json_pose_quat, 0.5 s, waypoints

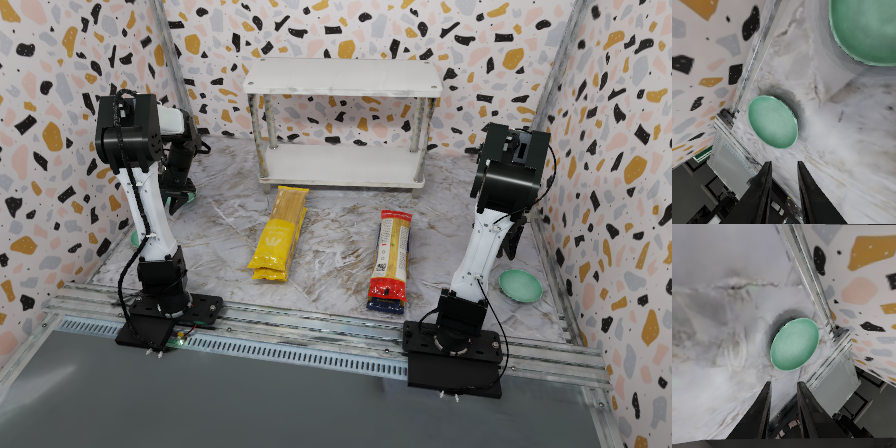R 218 -430 80, -30 -36 -88, -57 -67 47, 27. L 251 432 80, -31 36 -88, 56 -68 -48, 26. Camera -476 -133 770, 73 11 -68, 15 -99 0
{"right": {"position": [0.218, -0.430, 0.080], "rotation": [0.230, 0.911, -0.332, -0.082], "gripper": 0.027}, "left": {"position": [0.251, 0.432, 0.080], "rotation": [0.231, -0.912, -0.329, 0.086], "gripper": 0.026}}

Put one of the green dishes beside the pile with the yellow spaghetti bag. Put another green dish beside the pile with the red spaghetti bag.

{"right": {"position": [0.213, -0.441, 0.020], "rotation": [0.228, 0.912, -0.332, -0.080], "gripper": 0.026}, "left": {"position": [0.246, 0.444, 0.022], "rotation": [0.231, -0.912, -0.330, 0.081]}}
